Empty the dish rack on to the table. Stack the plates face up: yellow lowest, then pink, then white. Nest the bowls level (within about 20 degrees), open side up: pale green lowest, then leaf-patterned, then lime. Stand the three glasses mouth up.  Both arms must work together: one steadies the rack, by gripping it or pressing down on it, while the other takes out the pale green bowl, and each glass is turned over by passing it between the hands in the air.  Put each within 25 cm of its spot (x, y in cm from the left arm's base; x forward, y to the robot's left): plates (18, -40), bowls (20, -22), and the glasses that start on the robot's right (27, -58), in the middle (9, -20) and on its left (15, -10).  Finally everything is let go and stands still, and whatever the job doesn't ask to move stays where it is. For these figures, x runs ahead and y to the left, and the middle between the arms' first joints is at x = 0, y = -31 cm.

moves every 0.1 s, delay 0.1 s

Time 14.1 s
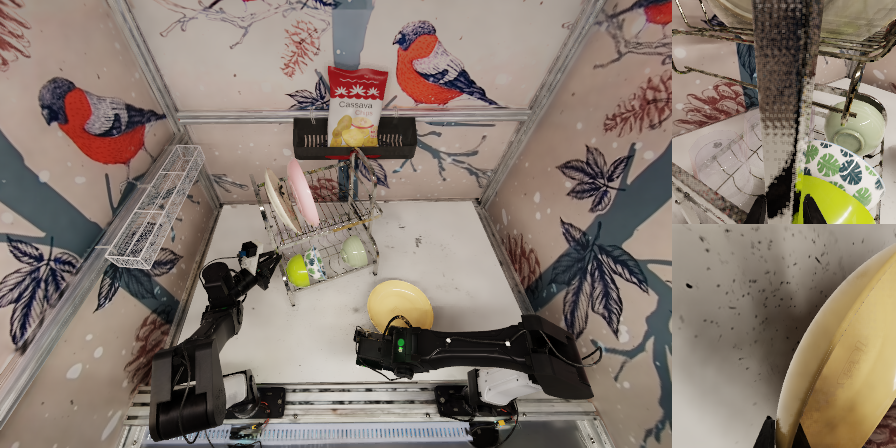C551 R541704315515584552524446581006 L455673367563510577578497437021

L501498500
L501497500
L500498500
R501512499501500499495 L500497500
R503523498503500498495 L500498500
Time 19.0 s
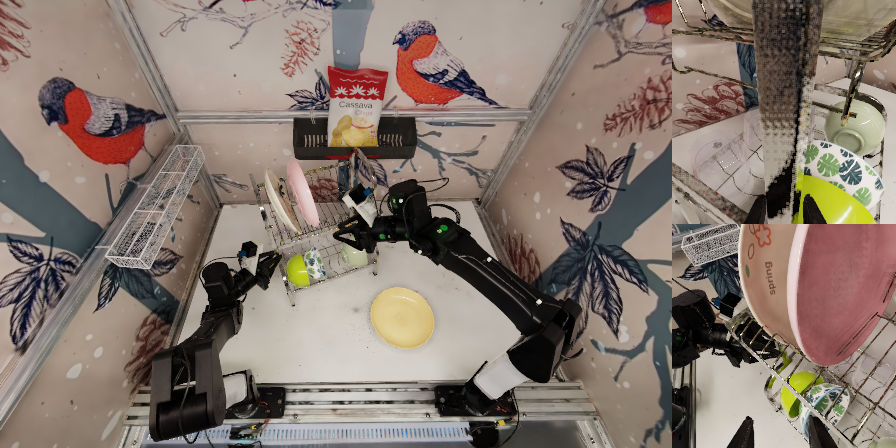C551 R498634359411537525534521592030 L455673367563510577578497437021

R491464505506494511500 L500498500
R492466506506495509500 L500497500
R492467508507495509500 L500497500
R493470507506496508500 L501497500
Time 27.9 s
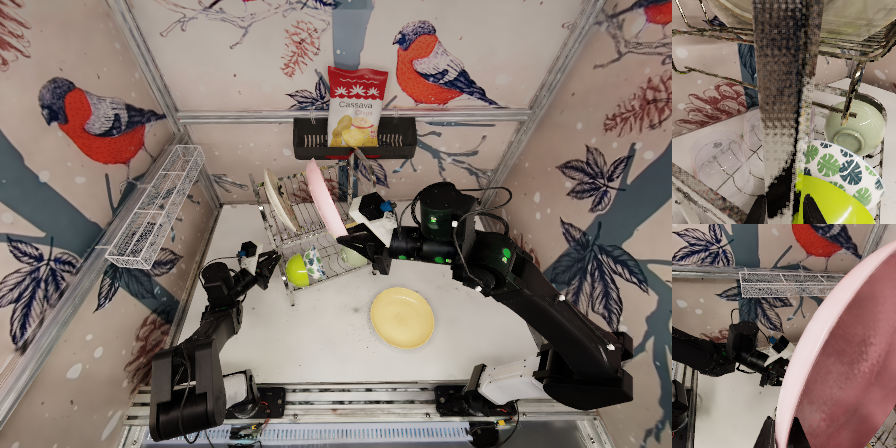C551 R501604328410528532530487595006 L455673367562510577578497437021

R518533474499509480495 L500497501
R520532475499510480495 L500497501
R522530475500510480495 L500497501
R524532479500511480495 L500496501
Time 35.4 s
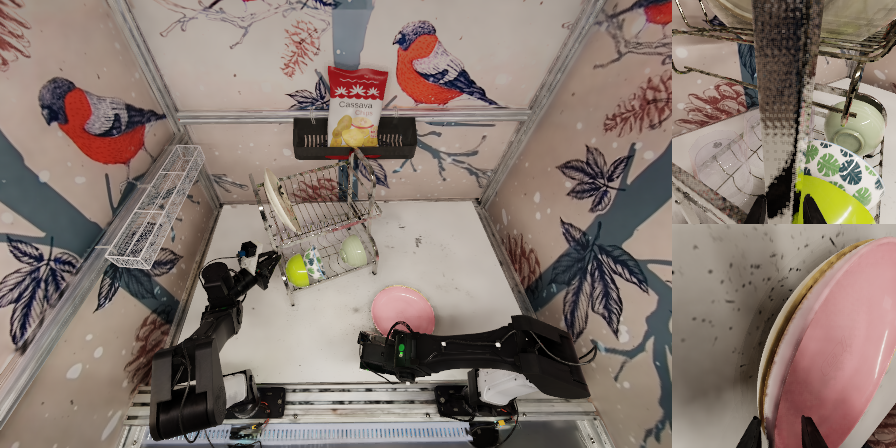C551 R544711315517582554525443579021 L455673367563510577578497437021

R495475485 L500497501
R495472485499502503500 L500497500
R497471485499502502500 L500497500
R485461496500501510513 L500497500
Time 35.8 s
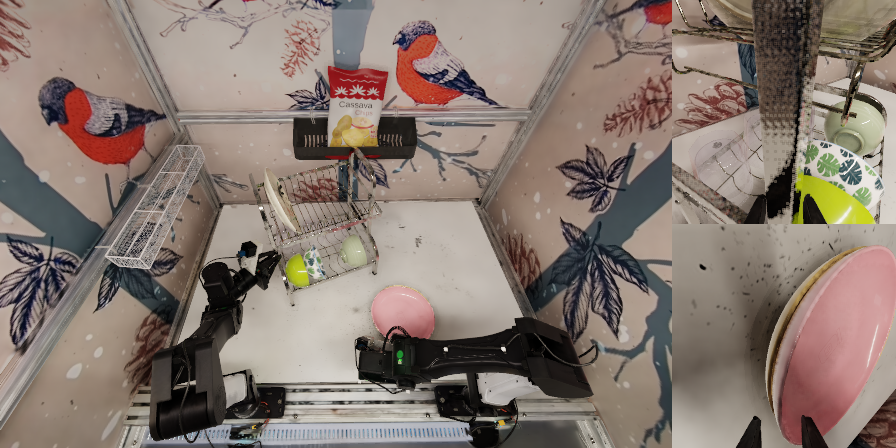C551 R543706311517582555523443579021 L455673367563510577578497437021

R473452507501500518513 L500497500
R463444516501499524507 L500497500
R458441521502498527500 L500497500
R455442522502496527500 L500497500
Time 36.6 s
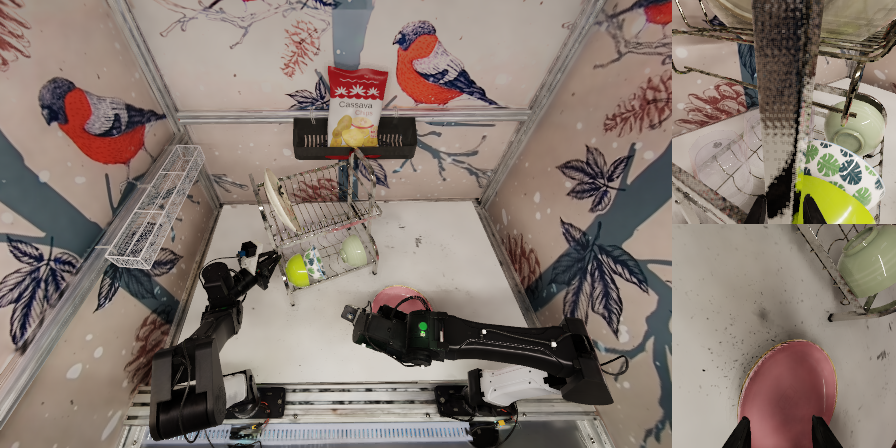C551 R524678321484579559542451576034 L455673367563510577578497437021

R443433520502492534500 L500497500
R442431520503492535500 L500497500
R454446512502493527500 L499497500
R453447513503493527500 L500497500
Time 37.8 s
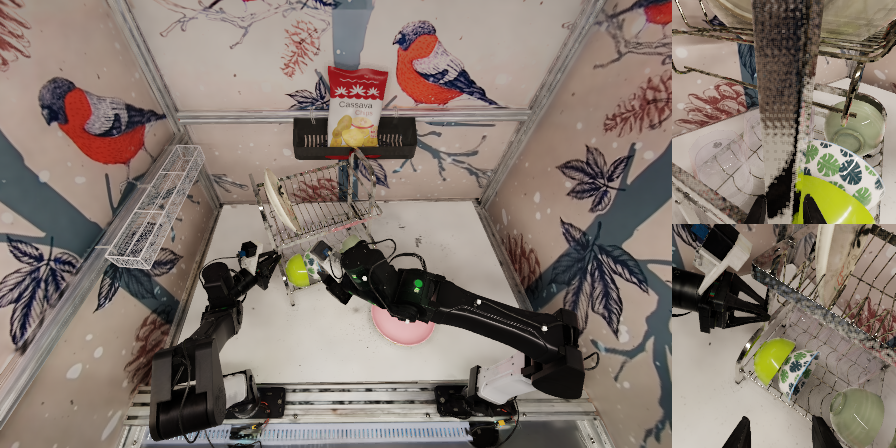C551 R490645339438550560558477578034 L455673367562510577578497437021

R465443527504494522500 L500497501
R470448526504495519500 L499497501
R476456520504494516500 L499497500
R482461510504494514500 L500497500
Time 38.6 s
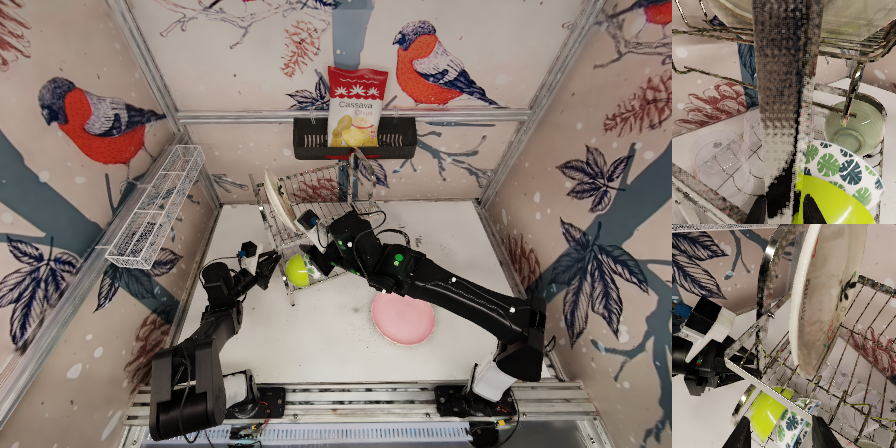C551 R480636353431542560559484579034 L455673367562510577578497437021

R490469507504496509500 L500497500
R490471505503496509500 L500497501
R490472505503495508500 L500497501
R491472505503496508500 L500497500
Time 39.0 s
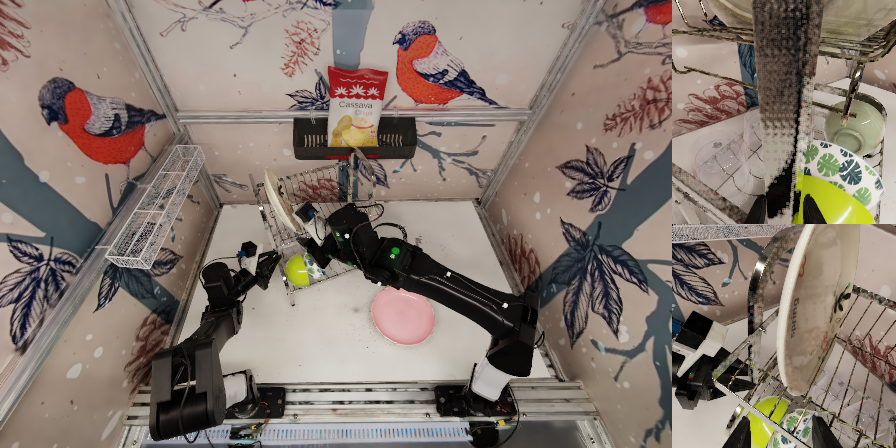C551 R478634356431540560560485579034 L455673367562510577578497437021

R492472502503496508500 L500497500
R494473499503496508500 L500497501
R494473498503496509500 L500497501
R494473498503496509500 L500497500
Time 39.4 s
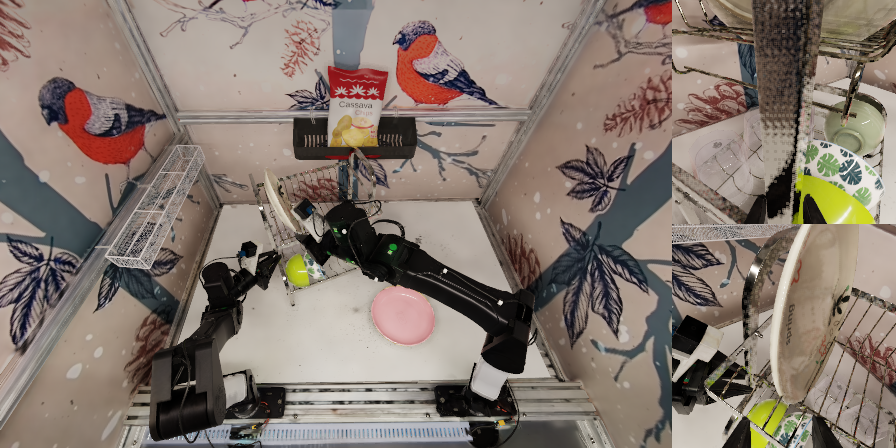C551 R478634358431541560560485579034 L455673367562510577578497437021

R494473498503496509500 L500497501
R495473498503496509500 L500497501
R495474498503497508500 L500497500
R496479499503498507500 L500497500
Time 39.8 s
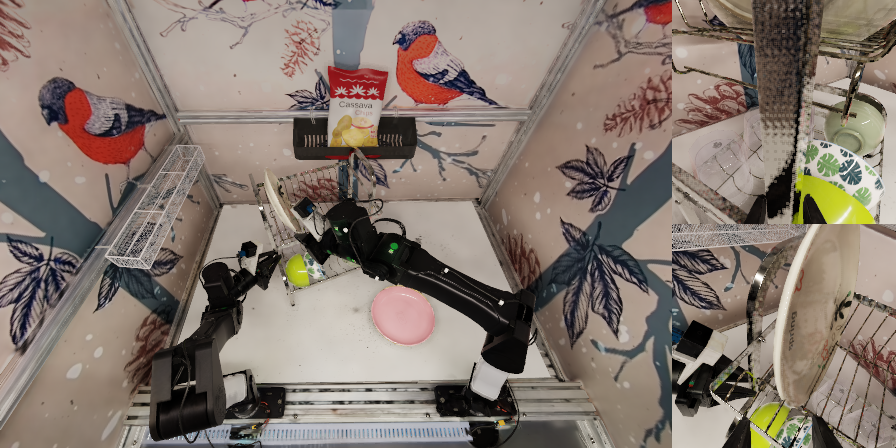C551 R477632357429539559558486580034 L455673367562510577578497437021

R497485499503498505500 L500497500
R499493499501499503500 L500497500
R501497500 L500497500
L500497500
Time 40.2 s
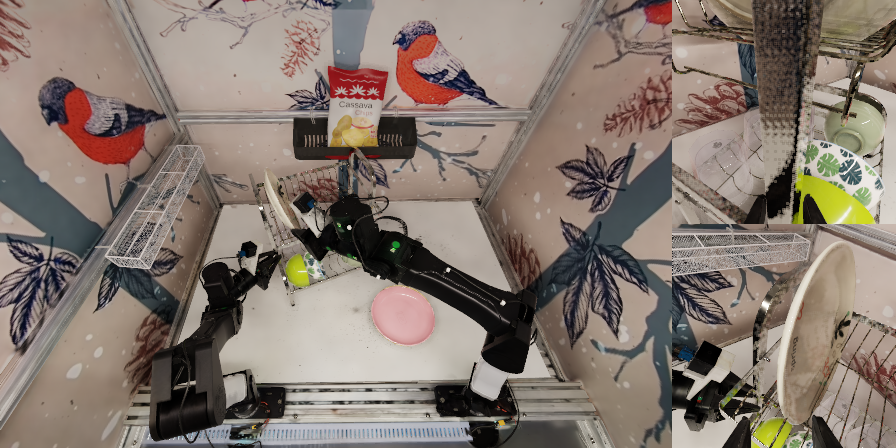C551 R476628357426533558557487581034 L455673367562510577578497437021

R502500500 L500497500
L500497500
L500497501
L500497501
L500497501
L500497500
L500497500
L500497501
R491503507501503499500 L500497501
R480505515501506499500 L500497500
R476507519501505499500 L500497500
R475516519499504498500 L500497501
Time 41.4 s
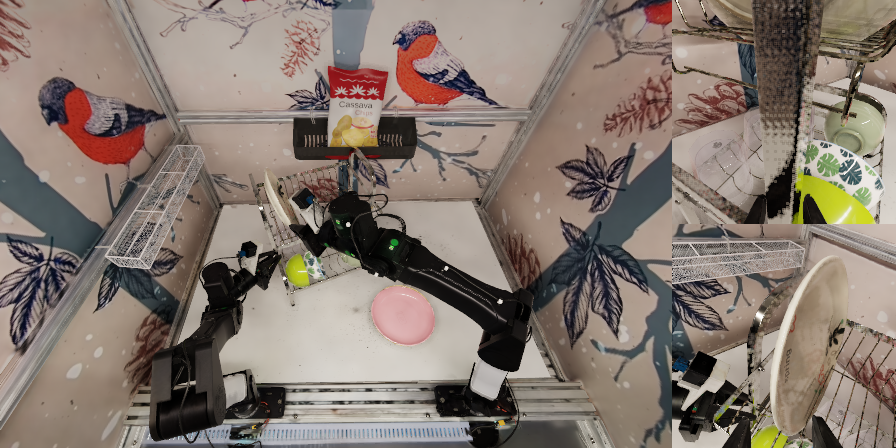C551 R474625360427531561560487579034 L455673367562510577578497437021

R479522514498502496500 L500497501
R481518512498502497500 L500497501
R487513508498501498466 L500497500
R491511504498501498466 L500497500
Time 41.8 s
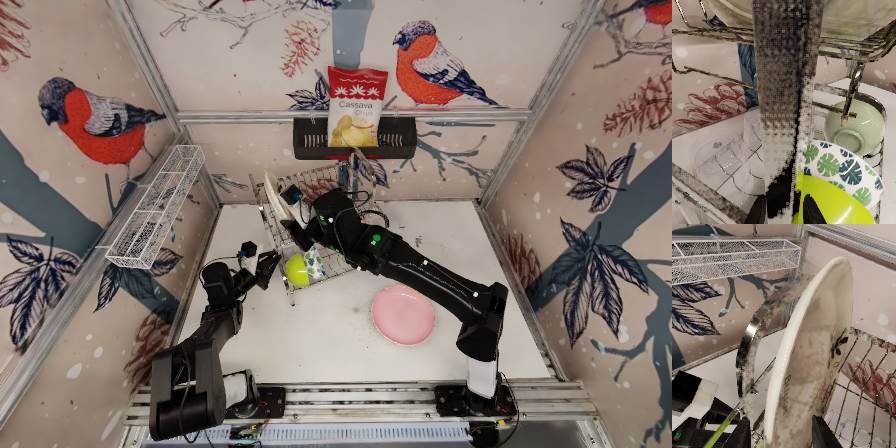C551 R468628364428531562561486578024 L455673367562510577578497437021

R495512503498501498486 L500497500
R497510505500501497495 L499497500
R497510505500501496495 L499497500
R497510505500501497495 L499497500
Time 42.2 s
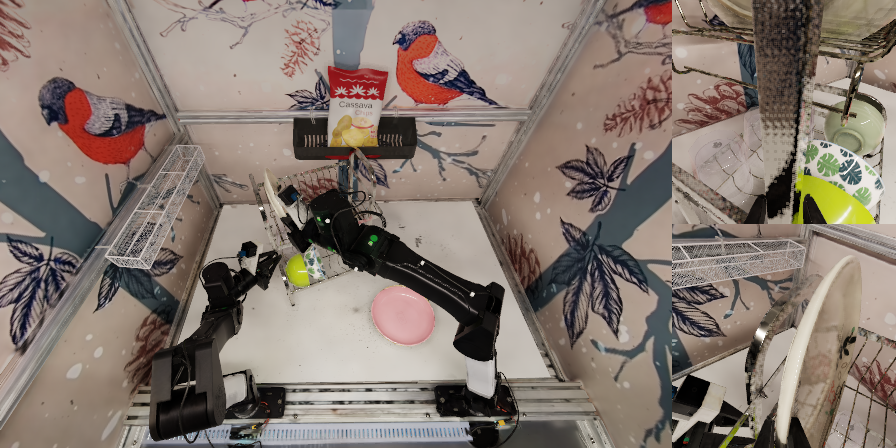C551 R467628363427532561561489579006 L455673367563510577578497437021

R497510505501501497495 L499497500
R498510505501501497495 L499497500
R499499505502501500495 L499497500
R499487505502501503495 L499497500
R500476504503501507495 L499497500
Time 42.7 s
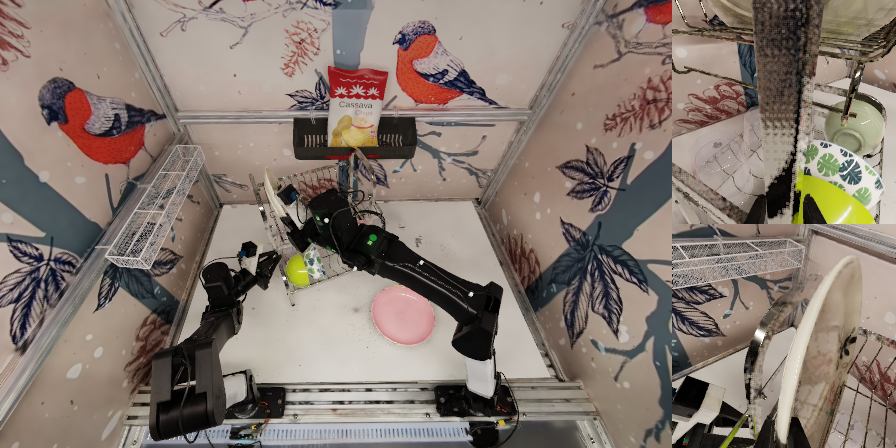C551 R467628364428532561561489578006 L455673367562510577578497437021

R501466503503500510495 L500497500
R505452500511499513495 L500497500
R508438497517497516495 L500497500
R513426489525495517495 L500497500
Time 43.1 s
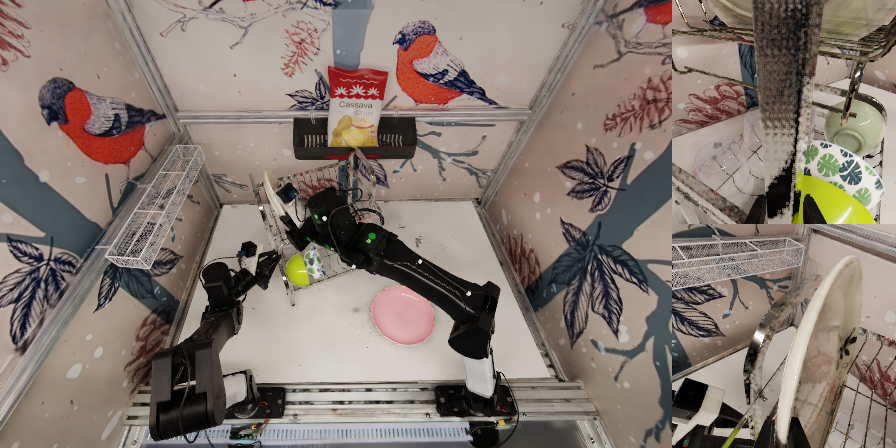C551 R466628364428533561561489578006 L455673367562510578578497438021

R513426489524496517495 L501497500
R513425490522496517495 L501497500
R513425492519498517495 L501497500
R513425492519498517495 L500497500
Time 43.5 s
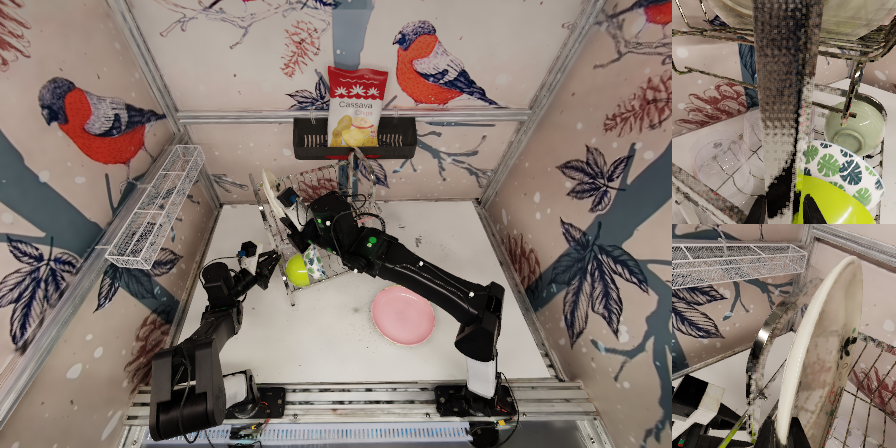C551 R466628364426529561560485579006 L455673367562510578578497438021

R513425492518498517495 L500497500
R513425492518498517495 L500497500
R513425492517498517495 L501497500
R513428493516499517495 L501498500
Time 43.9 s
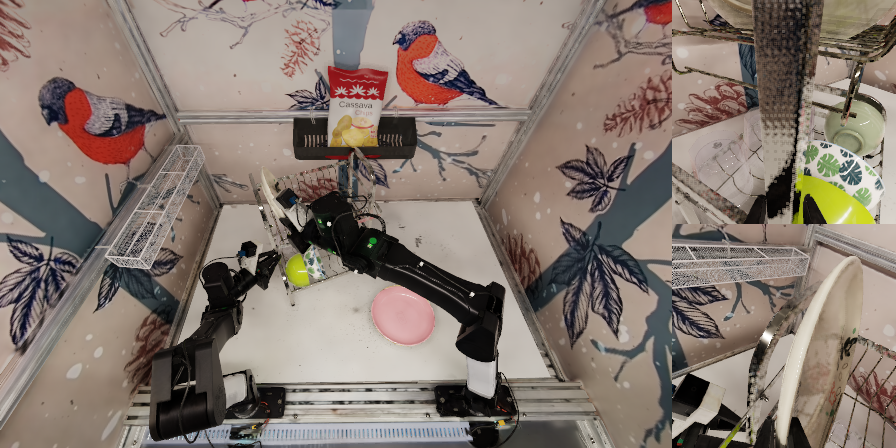C551 R466627363425527561558481580006 L455673367562510578578497438021

R518424487518499519495 L501497500
R519444477514499514495 L500498500
R518470469510500506495 L500498500
R515496466504502499495 L500498500
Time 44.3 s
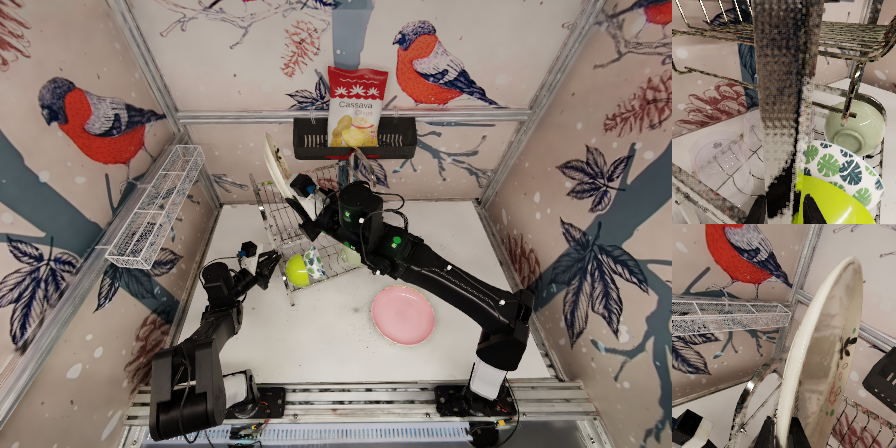C551 R475605359423505563560472575006 L455673367562510578578497438021

R510512463499502494495 L501498500
R508521463496503491495 L500497500
R510525466495504489495 L500498500
R513529467494505488495 L500498500
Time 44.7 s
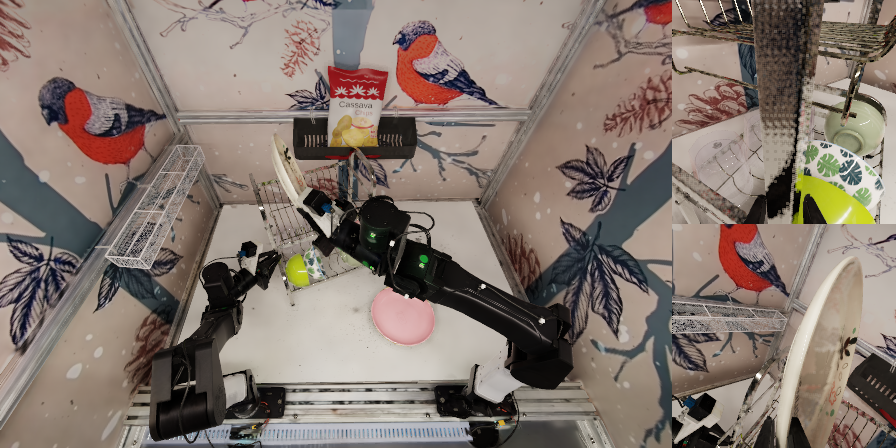C551 R482601346424504565560465572006 L455673367562510578578497438021

R515530468493506487495 L501497500
R515531468493507487495 L501498500
R515533467493507486495 L500498500
R515536467493507485495 L500497500
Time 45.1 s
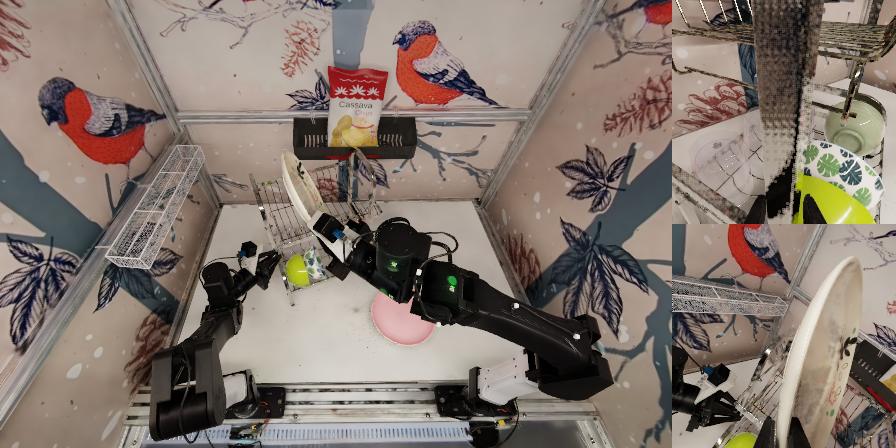C551 R489602333427510567559460570006 L455673367562510577578497438021

R515538468493508484495 L500497500
R516539469493508483495 L500498500
R516540470493509483495 L500498500
R518544471494510482495 L500498500
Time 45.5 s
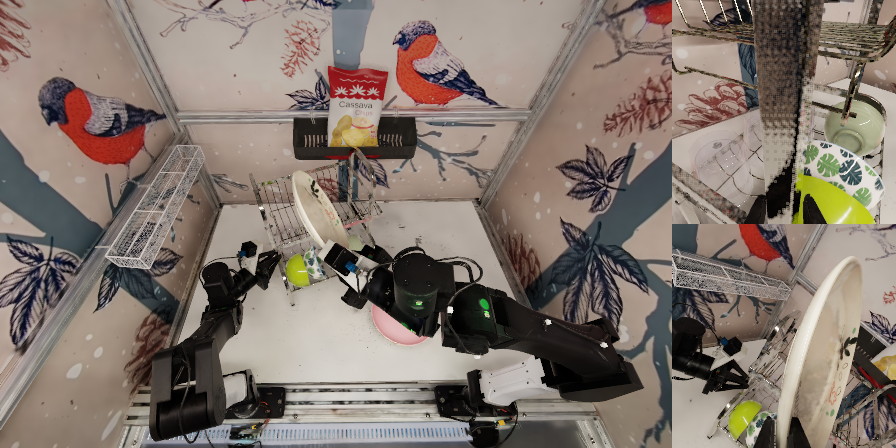C551 R496604320430518569556454569006 L455673367562510577578497438021

R520545472494511481495 L501497500
R523547475495512480495 L500497500
R526549479496513480495 L500498500
R528550484497514479495 L500498500
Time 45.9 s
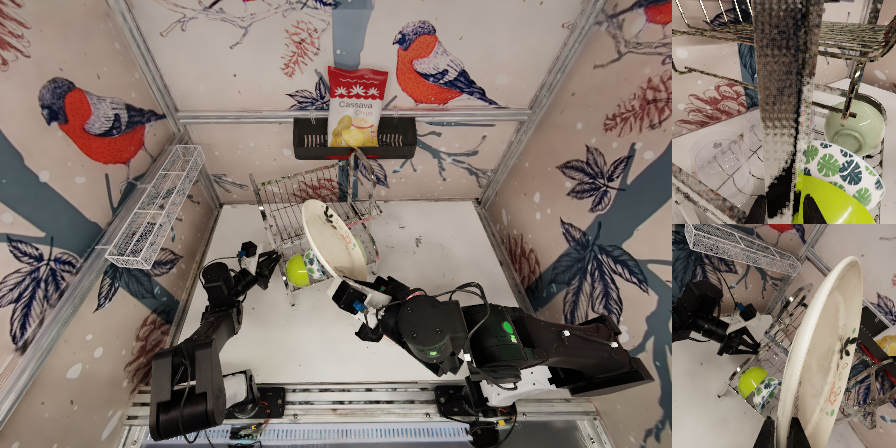C551 R502611309435529570551449569006 L455673367562510577578497438021

R531550488498515479495 L501498500
R532553494500515479495 L501498500
R533554498502516478495 L500498500
R532557503503515478495 L500498500
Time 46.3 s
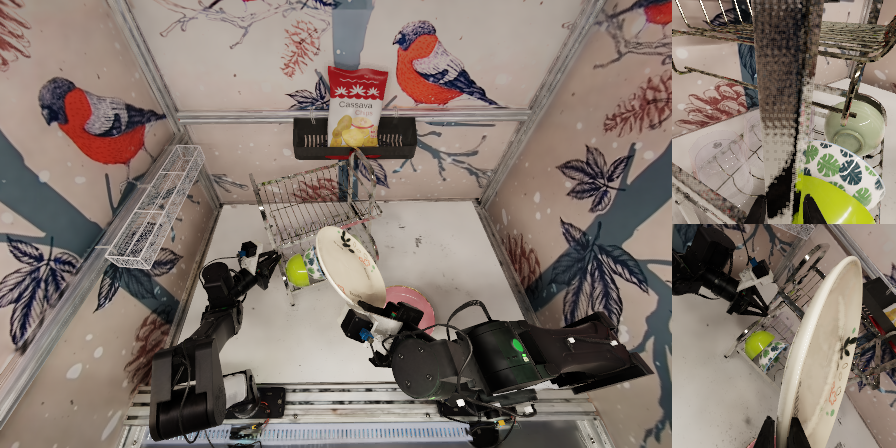C551 R510621303443540571547445569006 L455673367562510577578497438021

R532561507505515476495 L500498500
R532561511506514476495 L500498500
R531557513508513477495 L500498500
R531554515508512478495 L500498500
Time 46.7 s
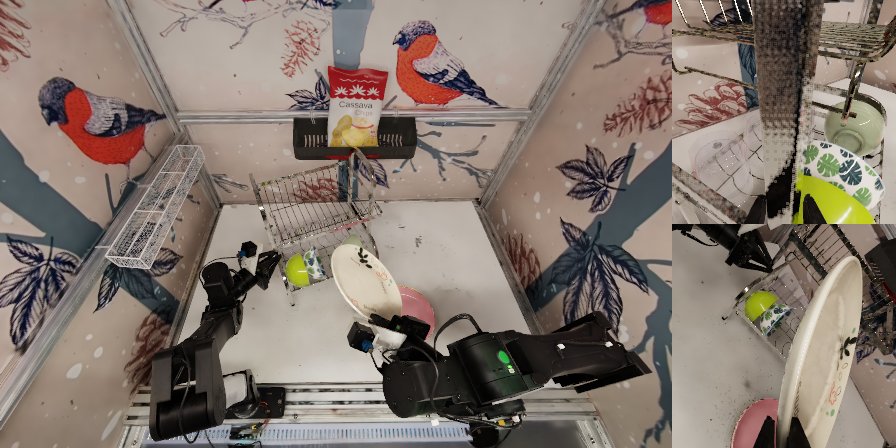C551 R517635303454550573543441568006 L455673367562510577578497438021

R531552516509512478495 L501498500
R530551517509512477495 L500498500
R531551518509512476495 L500498500
R531551518509511476495 L500498500
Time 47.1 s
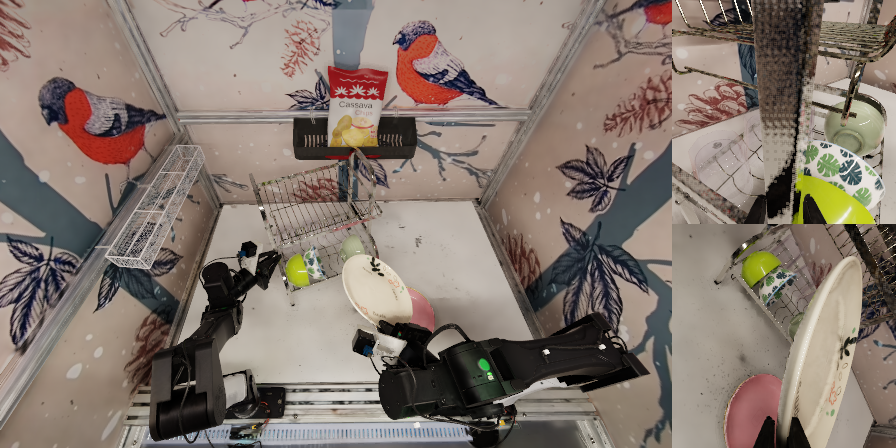C551 R523649305464555576539435565006 L455673367562510577578497438021

R533551517508510476495 L500497500
R533549517508510476495 L500498500
R533548516508510477495 L500498500
R533548516508509476495 L501498500
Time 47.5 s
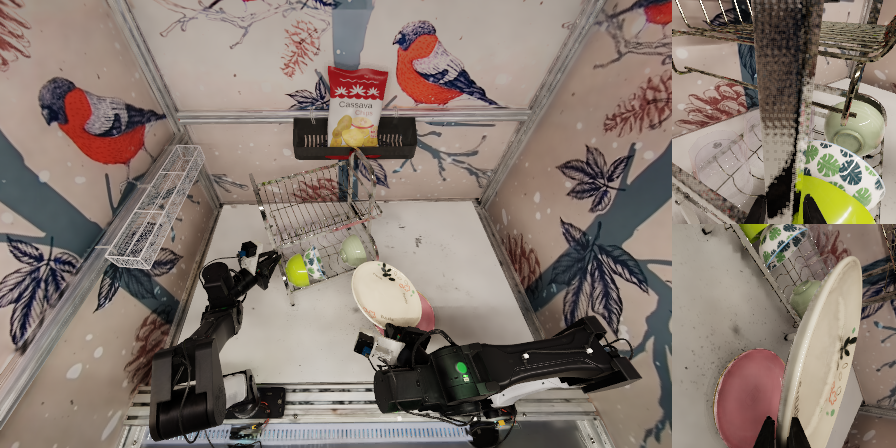C551 R529662308476558578533430563006 L455673367562510577578497437021

R534548516508509476495 L500497500
R535547516508509475495 L500498500
R536546516508508474495 L500498501
R531534513508507477495 L501498500
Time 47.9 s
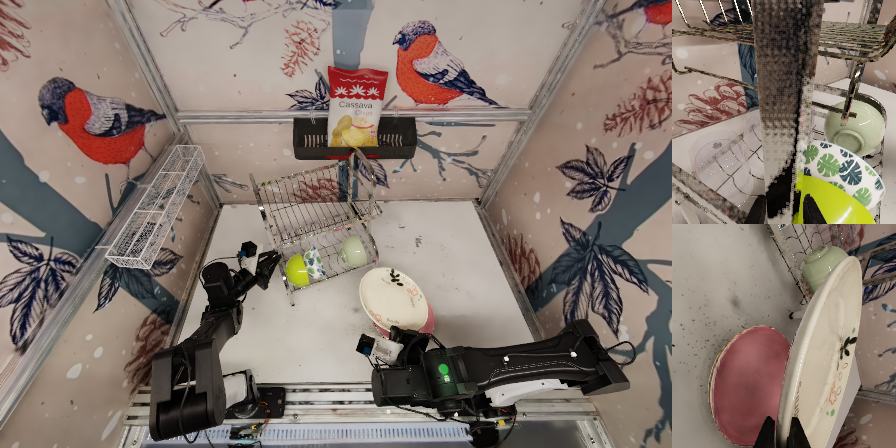C551 R534676311487561578529427562006 L455673367562510577578497437021

R531532512508506476495 L500498500
R530529511509505476495 L500498500
R533531512509505474495 L500498501
R532524511509505475495 L500498500
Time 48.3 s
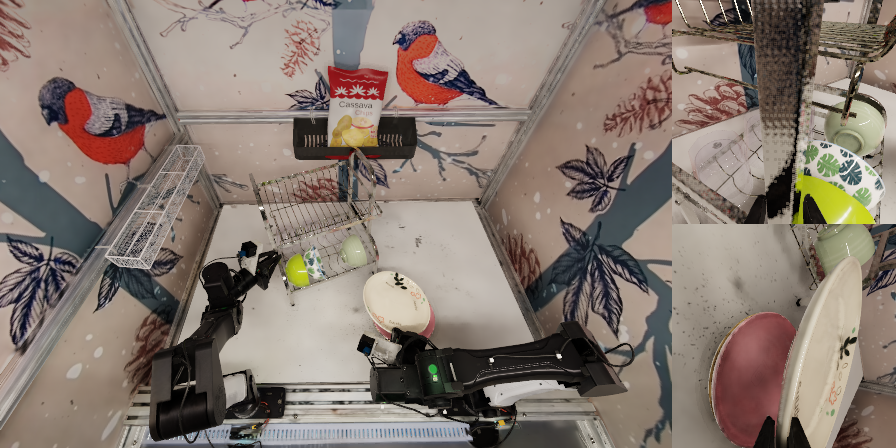C551 R537684313493562578527425561006 L455673367562510577578497437021

R531520510509505476495 L500498501
R531517510508504477495 L500498501
R533518510508504476495 L500498501
R534517510508504476495 L499498501
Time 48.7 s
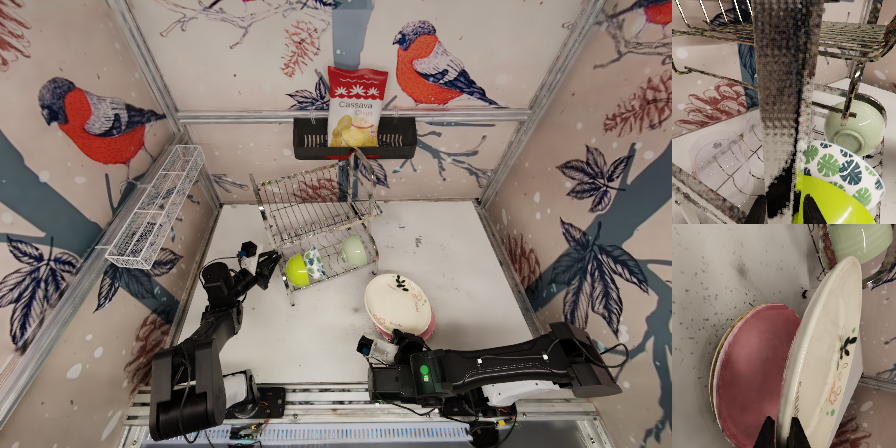C551 R538689314497562579525424561006 L455673367562510577578497437021

R533515509508504476495 L500497501
R533515508508503476495 L500498501
R534514508508503476495 L500497500
R535514508508503476495 L499497501
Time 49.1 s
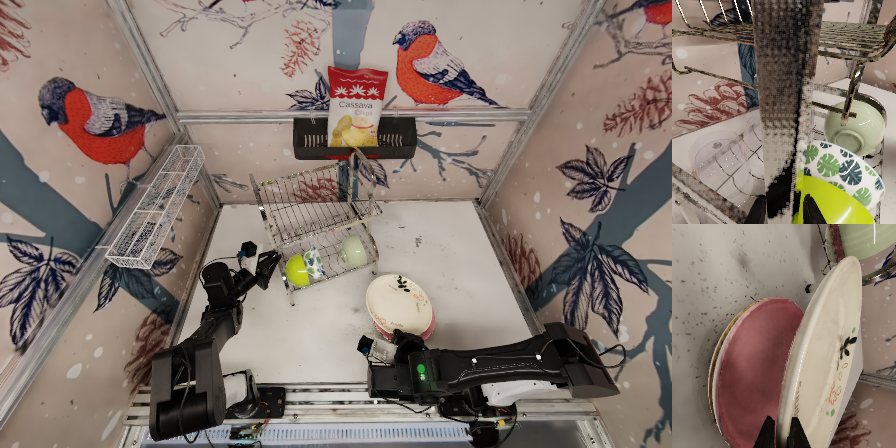C551 R539692315499562579524424560006 L455673367562510577578497437021

R533511507508504476495 L499498501
R532509507508503477495 L500498500
R531507506508503478495 L500497500
R531505506508503479495 L500497500
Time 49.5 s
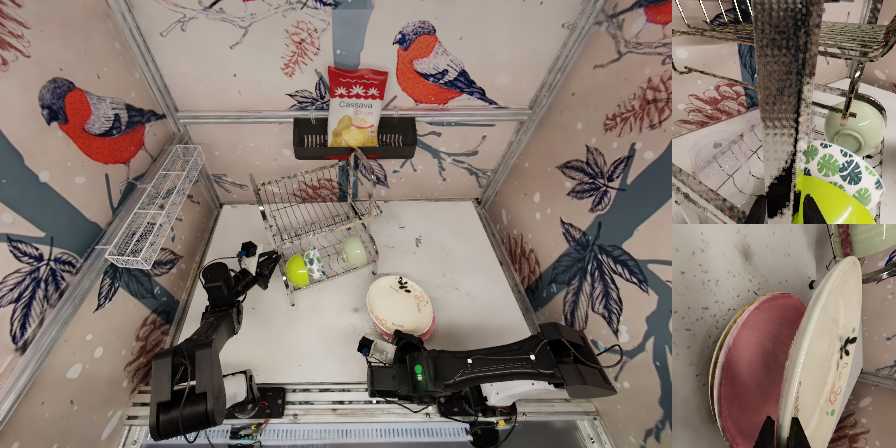C551 R540694315500562579522423560006 L455673367562510577578497437021

R532505506508503478495 L500498500
R533505506508503478495 L500498500
R531503506508503479495 L500498500
R528498506508502482495 L500498500
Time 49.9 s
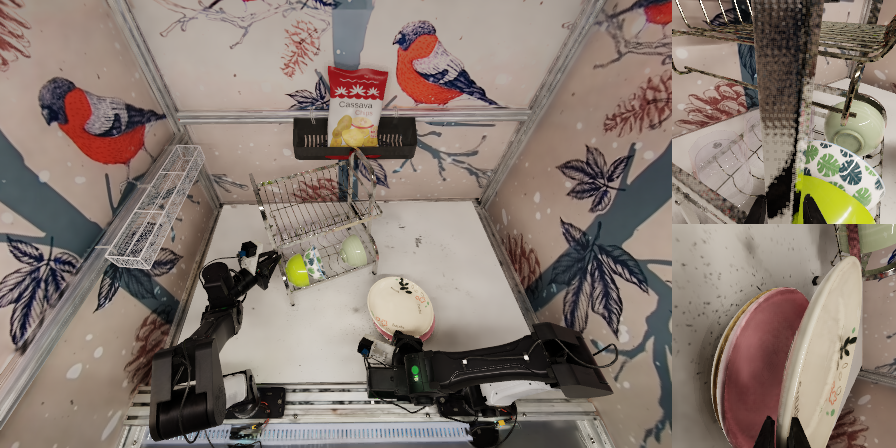C551 R541697315504562579520422560006 L455673367562510577578497437021

R523492506508501485495 L500498500
R519490506507500488495 L500498500
R516492504505500489495 L500498500
R513495502503499490495 L500498500
